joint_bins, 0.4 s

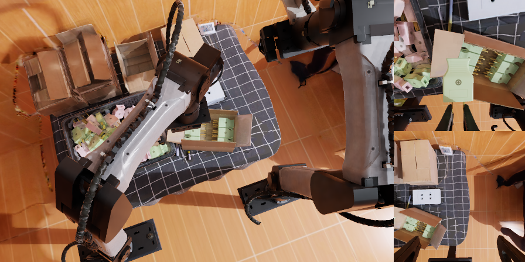R joints -14 77 98 -84 -7 -11, 274 -276 309, 48 0 -88, -1 -100 0, 93. L joints -51 108 99 -83 0 -43, 217 -36 150, -2 4 -100, -13 -99 -3, 15. Camera -9 12 808, 30 -10 -95, -33 -95 0

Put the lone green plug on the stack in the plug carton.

128 128 128 128 128 128 255 122 134 120 143 131 155 23
